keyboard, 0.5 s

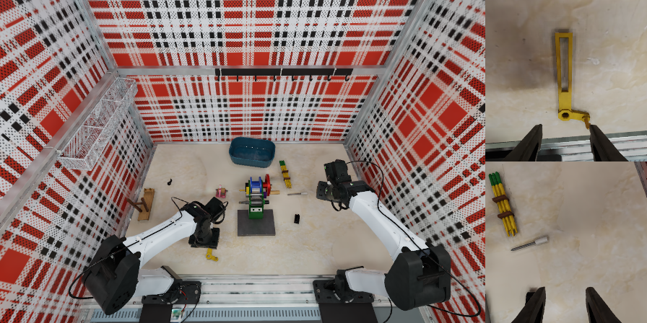R 336 736 451, 11 84 53, 97 2 -23, 39. L -134 831 276, 1 100 0, 100 -1 -8, 47. Camera 895, 0 77 64, 100 0 0

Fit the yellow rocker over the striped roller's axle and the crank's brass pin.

R> d37 r21 w31 q3 L> d1 r1 w1
